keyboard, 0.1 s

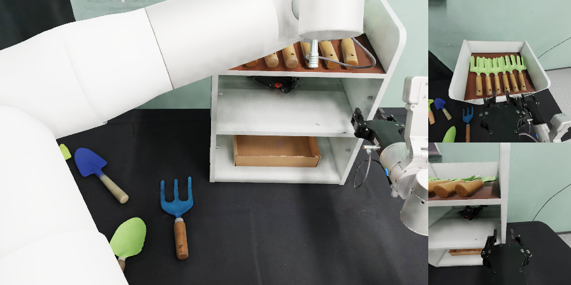R 324 500 562, 1 21 98, 100 0 -1, 38. L 148 317 544, 13 62 77, 99 -10 -9, 29. Camera 719, 2 72 69, 100 -3 0

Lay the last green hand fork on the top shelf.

R> s4 L> a1 r1 s4 x1
